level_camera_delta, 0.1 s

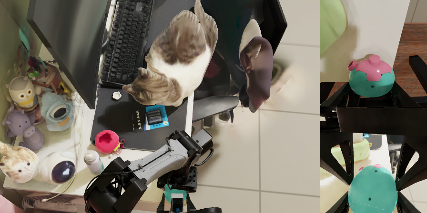R 47 1206 280, 0 28 96, 100 1 0, 69. L 48 1183 302, -4 98 -21, 99 1 -13, 66. Camera 1219, 0 90 44, 100 0 0

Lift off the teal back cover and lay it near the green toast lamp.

R501505498496501498494 L502502501501500500505
